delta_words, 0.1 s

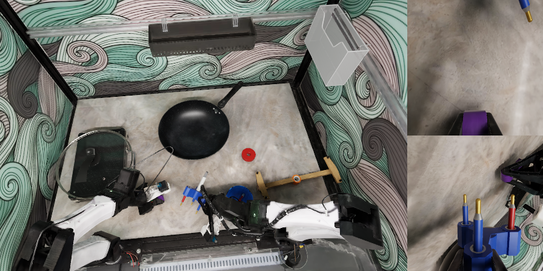R -23 867 251, -65 62 44, -71 -70 -6, 24. L -195 939 277, 57 80 20, 34 -1 -94, 20. Camera 968, -2 86 52, 100 3 0

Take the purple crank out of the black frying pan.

R tipaway 0 close 24 L right 4 down 5 near 1 tipaway 2 cw 1 tipright 3 close 20
